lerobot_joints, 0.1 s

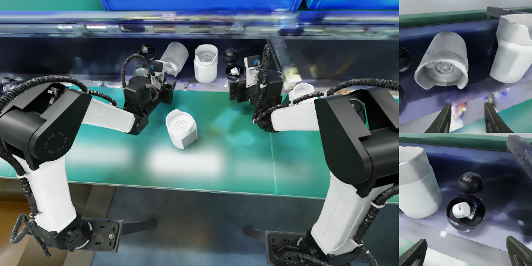R joints 17 123 60 41 -1 0, 527 -148 66, 88 29 -38, 31 -95 -1, 93. L joints -20 128 58 53 -1 0, 521 122 57, 90 -32 -29, -33 -94 0, 39. Camera 62 -37 601, 42 5 -91, 6 -100 -3
{"right_j1.pos": 16.7, "right_j2.pos": 122.9, "right_j3.pos": 59.7, "right_j4.pos": 40.5, "right_j5.pos": -1.3, "right_j6.pos": 0.0, "right_grip.pos": 99, "left_j1.pos": -19.7, "left_j2.pos": 127.7, "left_j3.pos": 57.9, "left_j4.pos": 53.0, "left_j5.pos": -0.6, "left_j6.pos": -0.4, "left_grip.pos": 42}

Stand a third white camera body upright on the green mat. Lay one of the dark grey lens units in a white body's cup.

{"right_j1.pos": 16.7, "right_j2.pos": 124.2, "right_j3.pos": 61.8, "right_j4.pos": 38.6, "right_j5.pos": -1.2, "right_j6.pos": -0.7, "right_grip.pos": 100, "left_j1.pos": -20.3, "left_j2.pos": 128.7, "left_j3.pos": 60.6, "left_j4.pos": 51.2, "left_j5.pos": -3.1, "left_j6.pos": -1.2, "left_grip.pos": 40}
